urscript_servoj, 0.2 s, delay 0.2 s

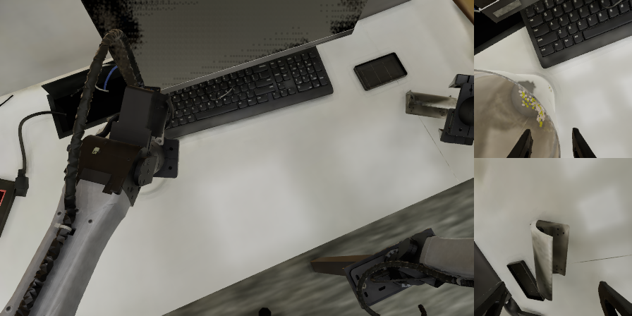R joints -48 87 50 -26 -8 76, 251 -552 76, 40 -24 -88, -75 46 -47, 92. L joints -37 113 99 -56 -8 -9, 379 54 139, 35 -8 -93, -43 -90 -8, 41. Camera 142 -8 761, 26 -11 -96, -39 -92 0
servoj([-0.8293, 1.5184, 0.8795, -0.4610, -0.1322, 1.3205]) # right
rq_move(3) # right
servoj([-0.6398, 1.9756, 1.7259, -0.9790, -0.1406, -0.1637]) # left
rq_move(143) # left

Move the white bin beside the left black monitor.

servoj([-0.8359, 1.4866, 0.8526, -0.4056, -0.1523, 1.3165]) # right
rq_move(1) # right
servoj([-0.6402, 1.9830, 1.7070, -0.9536, -0.1409, -0.1572]) # left
rq_move(146) # left
